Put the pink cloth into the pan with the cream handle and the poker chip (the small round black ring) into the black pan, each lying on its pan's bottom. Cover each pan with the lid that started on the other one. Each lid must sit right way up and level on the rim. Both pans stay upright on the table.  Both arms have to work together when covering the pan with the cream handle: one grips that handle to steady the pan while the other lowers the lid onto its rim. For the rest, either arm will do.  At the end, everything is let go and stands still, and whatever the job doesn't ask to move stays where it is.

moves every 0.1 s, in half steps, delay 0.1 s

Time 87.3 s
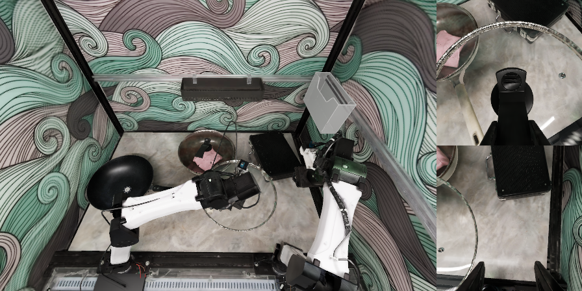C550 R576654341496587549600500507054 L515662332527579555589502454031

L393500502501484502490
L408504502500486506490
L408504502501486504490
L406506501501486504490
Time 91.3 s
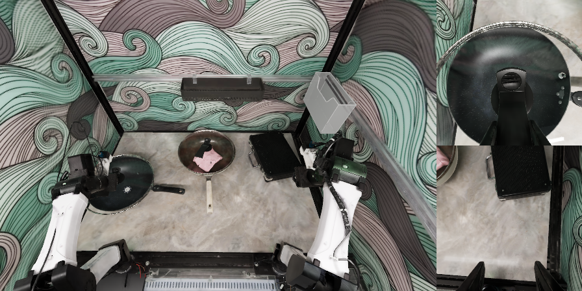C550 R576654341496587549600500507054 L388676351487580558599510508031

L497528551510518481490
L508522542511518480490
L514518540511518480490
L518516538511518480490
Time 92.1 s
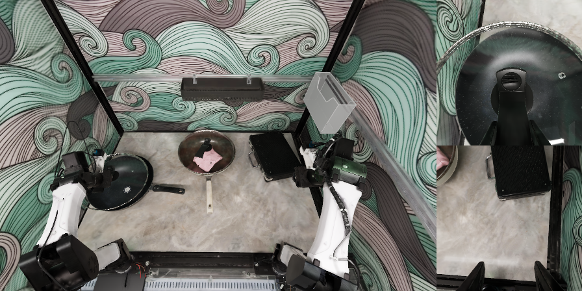C550 R576654341496587549600500507054 L379680356486580558599511509031

L518512534511516480490
L522508532511516480490
L527504530513516480490
L533500528513516480490
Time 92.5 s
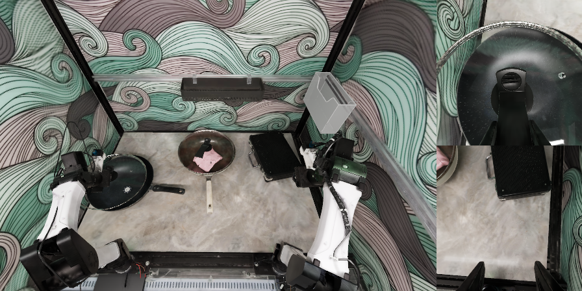C550 R576654341496587549600500507054 L377682357485581557599511509031

L533500528513518480490
L535500527513518480490
L535500527513516480490
L534500525511516480490
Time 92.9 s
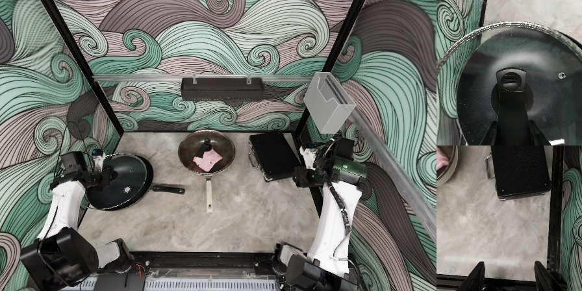C550 R576654341496587549600500507054 L377682358487580558599510509031

L532500520510514481490
L529500514509512484490
L527500509506510487490
L524500506504508490490
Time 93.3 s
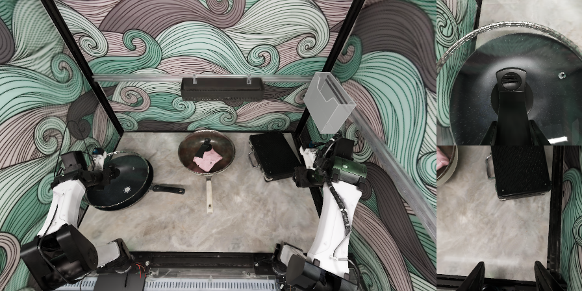C550 R576654341496587549600500507054 L379681360492579561600506505031

L518502501503506490490
L513502499501504493490
L510504498
L505504496
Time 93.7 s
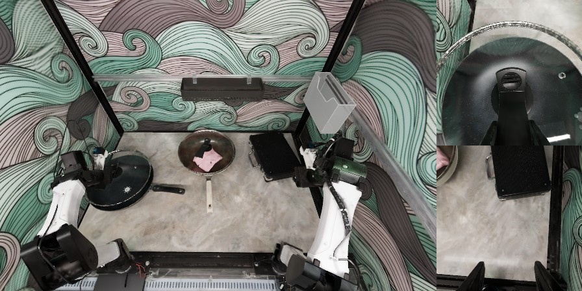C550 R576654341496587549600500507054 L381681361497578563600502503031

L502506495
L500504496
hold
hold
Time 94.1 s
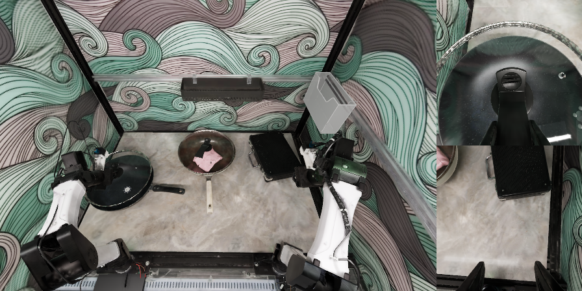C550 R576654341496587549600500507054 L381682360497578562600502502031

hold
L502512495
L503524492
L505528491
L504514494
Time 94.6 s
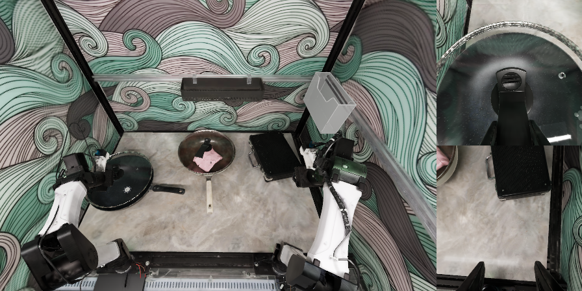C550 R576654341496587549600500507054 L382686359498579561600500503031

L500504500
L498496505506502504490
L498500505506502504490
hold
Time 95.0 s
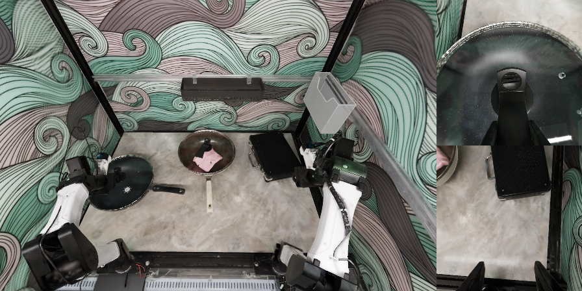C550 R576654341496587549600500507054 L382688359498579561600500503031

L500506500
L501508497501502502490
L500508500
L500506500
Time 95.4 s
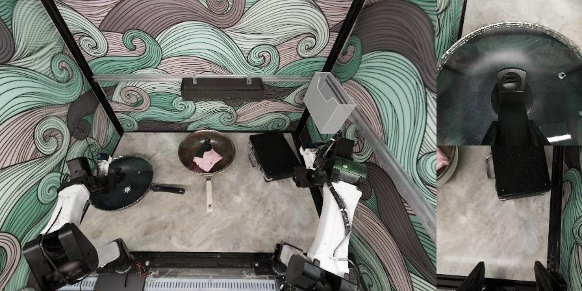C550 R576654341496587549600500507054 L382689359498579561600501503031

L500506500
L499506498
L499506498
L499506498
L502504499
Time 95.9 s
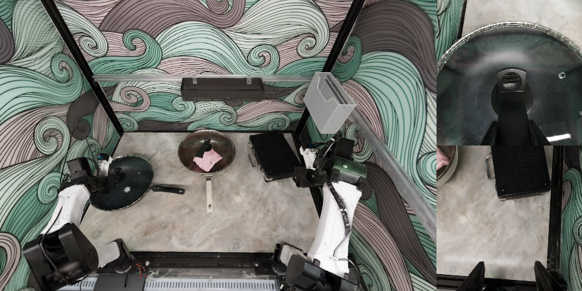C550 R576654341496587549600500507054 L382689359498579562600501502031

L501504497
L501504497
L501504497
L501504497
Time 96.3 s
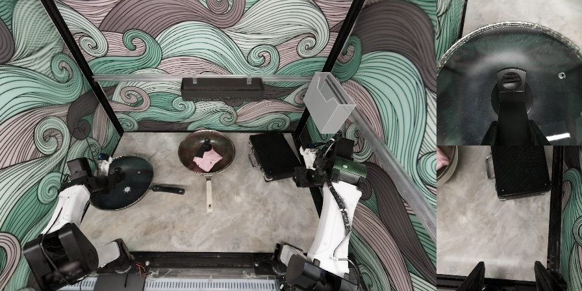C550 R576654341496587549600500507054 L382689359498578562600501502031

L501504497
L501504497
L501504497
L501504497496500500525
L501504497496500501525
L500504496496498500521
L506526478485498495500
L509542468477496492500
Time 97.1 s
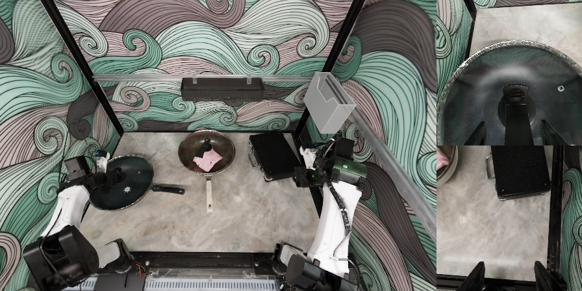C550 R576654341496587549600500507054 L381684363495572569600505502055

L511544470477498492500
L510518466477498492500
L506488465480498493500
L506442455486498497500
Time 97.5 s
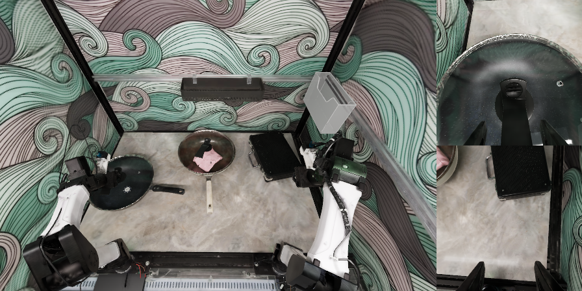C550 R576654341496587549600500507054 L382685360497576565600502502055

L505408444491498499500
L507418426490498497500
L512440418488500496500
L519484434484504493500
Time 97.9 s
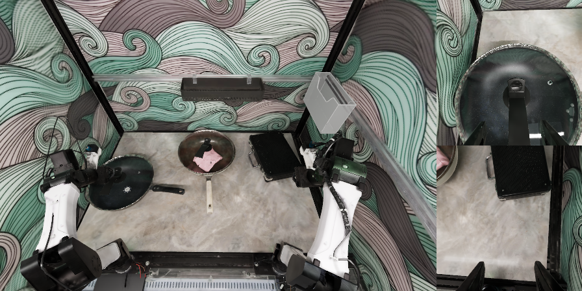C550 R576654341496587549600500507054 L380668355493574567600505505055

L521510455484506491500
L519518473488506492500
L512512482491504495500
L509508486494504496500
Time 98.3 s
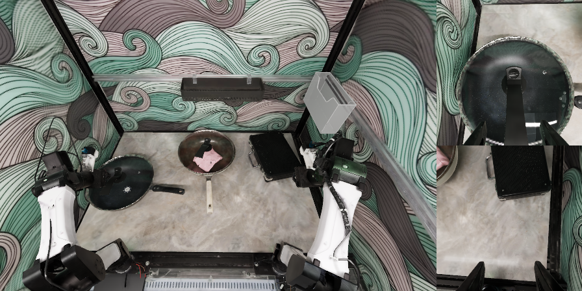C550 R576654341496587549600500507054 L382669351496577563600502504055

L507508486495504498500
L506506489
L504502494
L503500497
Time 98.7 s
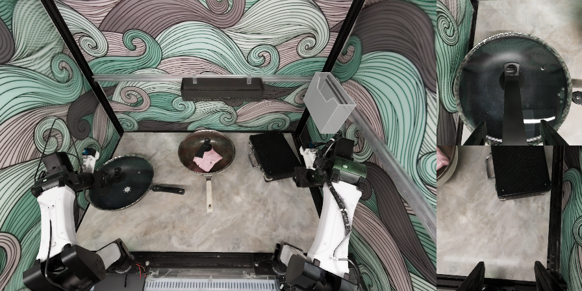C550 R576654341496587549600500507054 L383670349497579561600501502055

hold
hold
hold
hold
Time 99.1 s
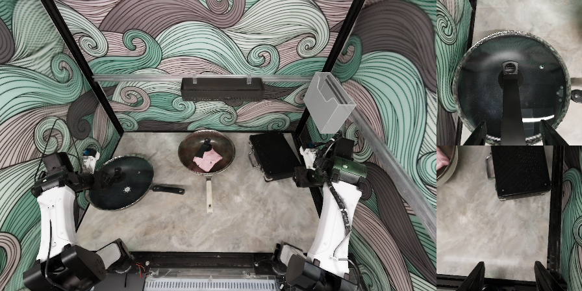C550 R576654341496587549600500507054 L383669349498579561600501502055

hold
hold
hold
hold
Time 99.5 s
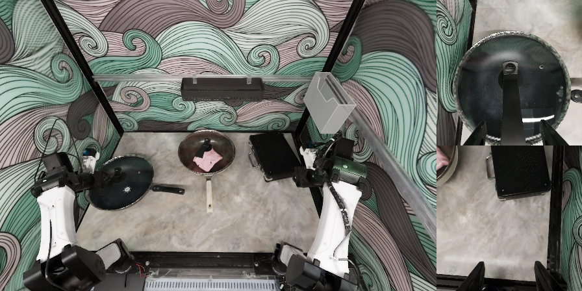C550 R576654341496587549600500507054 L383669349498579561600501502055

hold
hold
hold
hold
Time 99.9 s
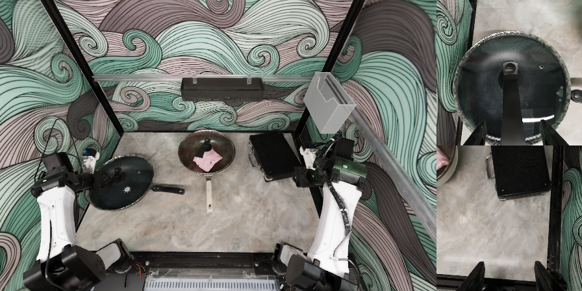C550 R576654341496587549600500507054 L383669349498579561600501502055

hold
hold
hold
hold
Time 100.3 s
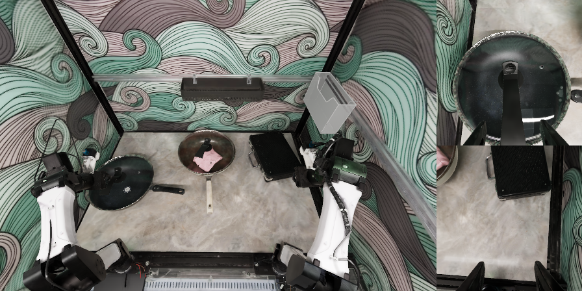C550 R576654341496587549600500507054 L383669349498579561600501502055

done
